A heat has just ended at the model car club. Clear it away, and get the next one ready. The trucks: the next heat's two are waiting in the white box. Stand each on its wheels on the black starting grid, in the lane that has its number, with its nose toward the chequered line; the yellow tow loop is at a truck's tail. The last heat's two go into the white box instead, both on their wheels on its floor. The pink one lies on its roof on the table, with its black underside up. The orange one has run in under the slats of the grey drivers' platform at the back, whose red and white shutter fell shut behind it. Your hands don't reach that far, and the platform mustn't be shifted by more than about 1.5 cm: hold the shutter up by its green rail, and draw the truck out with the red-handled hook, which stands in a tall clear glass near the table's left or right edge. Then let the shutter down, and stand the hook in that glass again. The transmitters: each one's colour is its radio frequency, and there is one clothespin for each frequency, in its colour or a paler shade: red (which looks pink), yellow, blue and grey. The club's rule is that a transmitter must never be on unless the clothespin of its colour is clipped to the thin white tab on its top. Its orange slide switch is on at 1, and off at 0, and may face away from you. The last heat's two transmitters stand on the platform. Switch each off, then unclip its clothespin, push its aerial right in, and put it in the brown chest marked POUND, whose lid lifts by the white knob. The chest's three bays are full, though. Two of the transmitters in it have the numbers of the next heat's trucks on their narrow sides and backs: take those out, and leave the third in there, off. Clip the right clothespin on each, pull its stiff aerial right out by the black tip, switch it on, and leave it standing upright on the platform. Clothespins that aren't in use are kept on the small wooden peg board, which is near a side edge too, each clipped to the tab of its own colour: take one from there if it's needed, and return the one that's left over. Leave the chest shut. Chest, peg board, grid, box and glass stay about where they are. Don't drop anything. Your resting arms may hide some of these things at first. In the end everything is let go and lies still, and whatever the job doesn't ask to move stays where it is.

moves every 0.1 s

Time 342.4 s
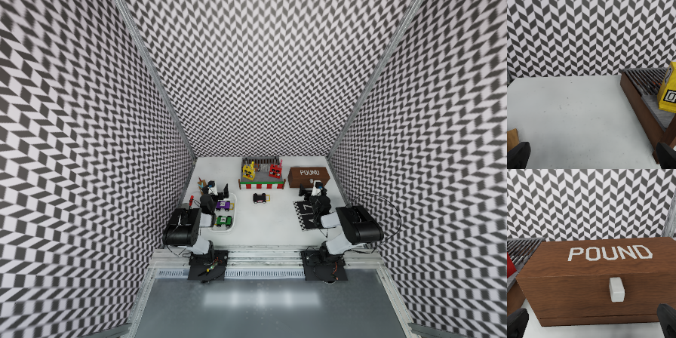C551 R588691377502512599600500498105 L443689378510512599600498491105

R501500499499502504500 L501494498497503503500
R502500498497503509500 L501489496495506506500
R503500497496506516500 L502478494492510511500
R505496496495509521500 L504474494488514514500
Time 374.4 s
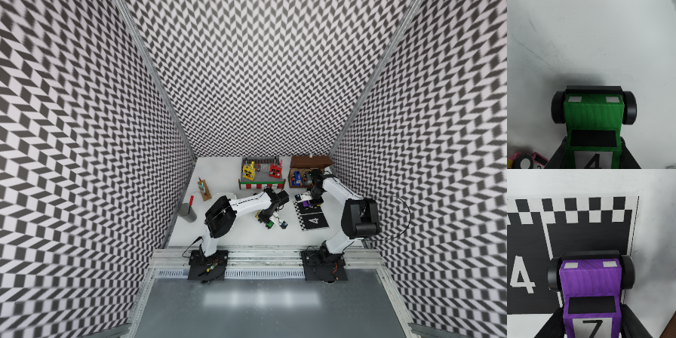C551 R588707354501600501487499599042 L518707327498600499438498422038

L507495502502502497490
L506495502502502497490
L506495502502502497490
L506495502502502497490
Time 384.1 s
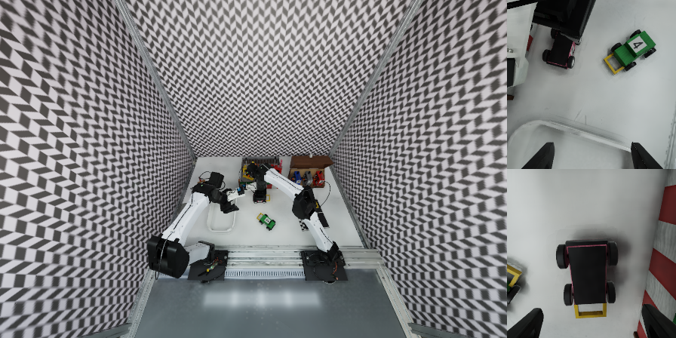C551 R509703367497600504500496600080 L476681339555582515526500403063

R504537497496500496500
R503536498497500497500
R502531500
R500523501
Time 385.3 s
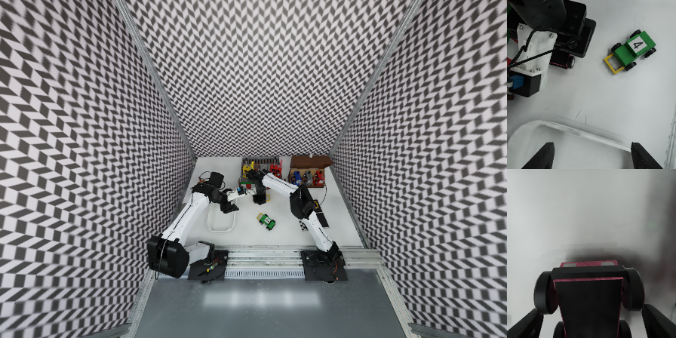C551 R509717366499600501500499600072 L476680339555582515526500403063

R502502499499500499460
R501501500500500499460
R501501500500500500460
R501500500500500500460
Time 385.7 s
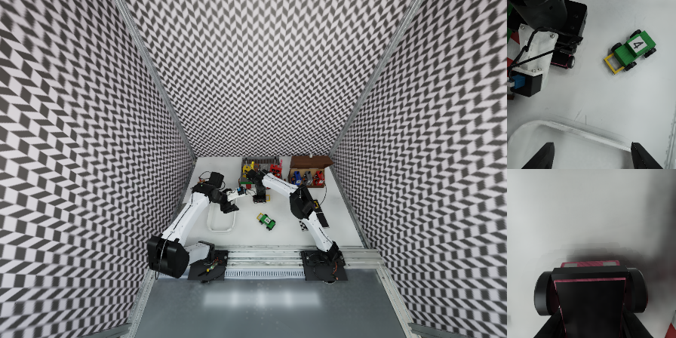C551 R509717366500600501500499600042 L476681339555582515526500404063

R501501500500499500460
R501482500
R502464500500500501490
R503453498500500509490
R503447497501500518490
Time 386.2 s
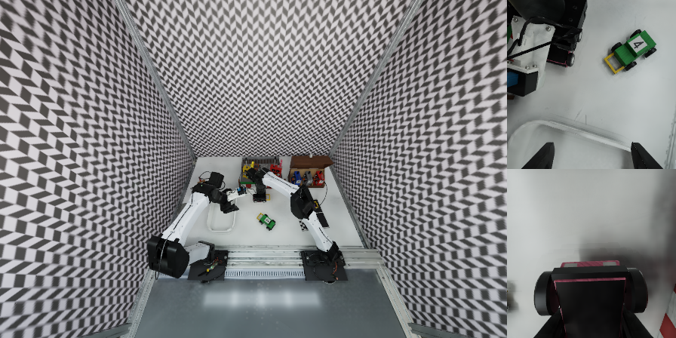C551 R510713365498600499501501600042 L476681339554583515526500404063

R504452494501499525490
R501449498503499530490
R493451502506498534490
R487455503507497536490
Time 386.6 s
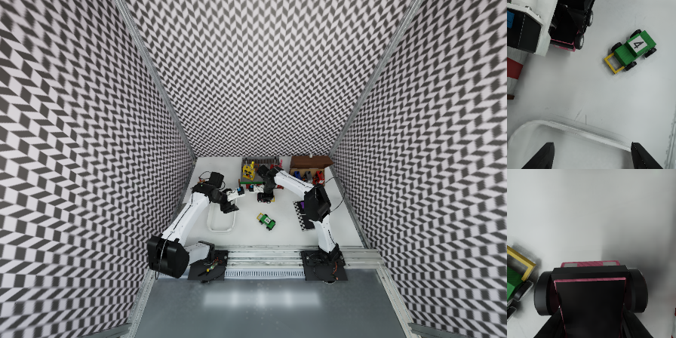C551 R516706361478597495504506600042 L476681339554583515526500404063

R487459502507497536490
R486458502507497536490
R485455503508497537490
R485452504509497538490
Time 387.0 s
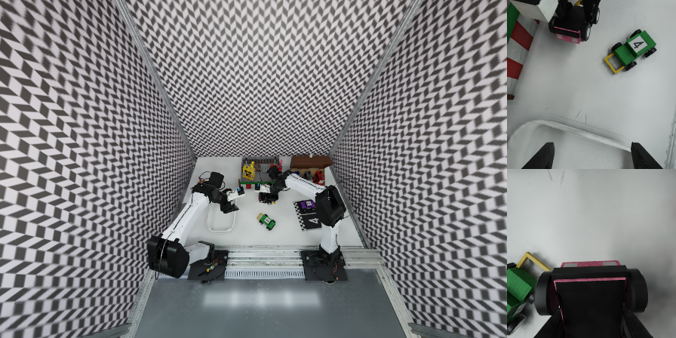C551 R517703359453588494504508600042 L476681339554583515526500404063

R486450504509497538490
R486449503510497538490
R486448502510496539490
R487447501510496539490
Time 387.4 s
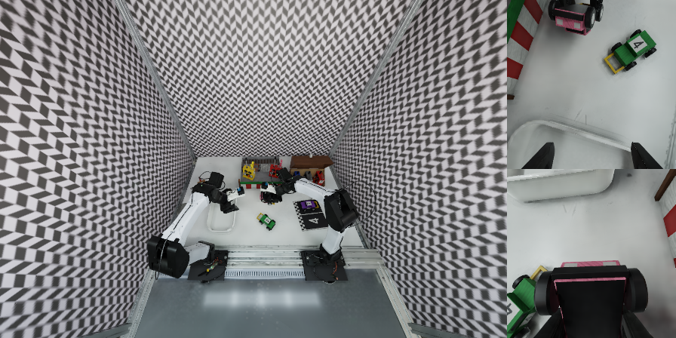C551 R518699357431572496503508600042 L476681339554583515526500404063

R488446502509497539490
R490444502510497539490
R491443501510497539490
R492441500511497539490
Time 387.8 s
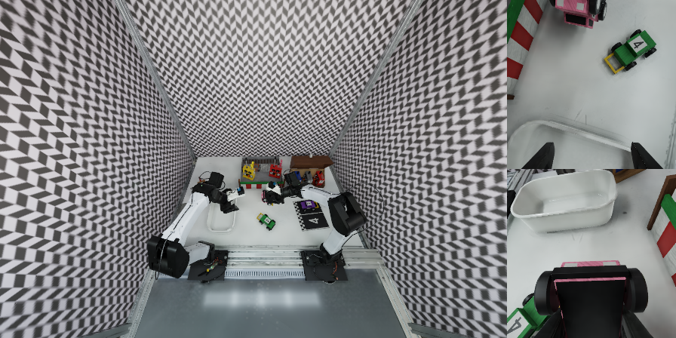C551 R518696356413550499504510599042 L476681339554583515526500404063

R493439500511497539490
R495438499512496538490
R497436499513496538490
R499435498514496538490
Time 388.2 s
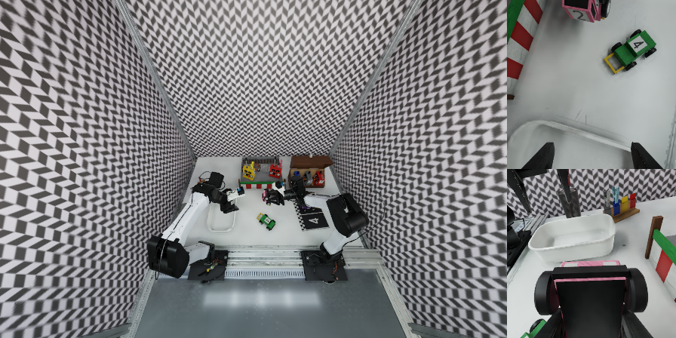C551 R518689355403522502504512599042 L476681339554583515526500404063

R499444499514496530490
R499455499513496521490
R500463498512497514490
R500465499512498510490
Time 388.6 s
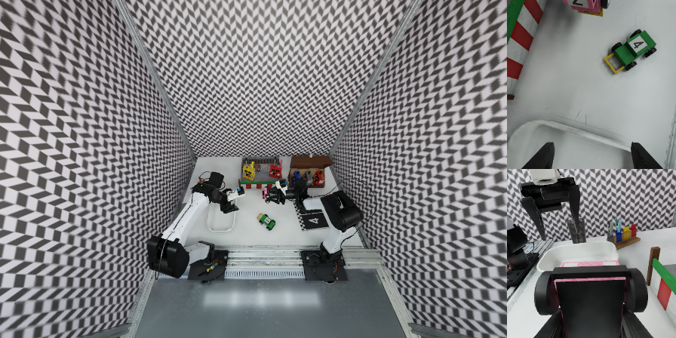C551 R518683355400505500501509600042 L476681339554583515526500404063

R501472500511499507490
R501478500509500505490
R501482501508500504490
R501484501507500504490
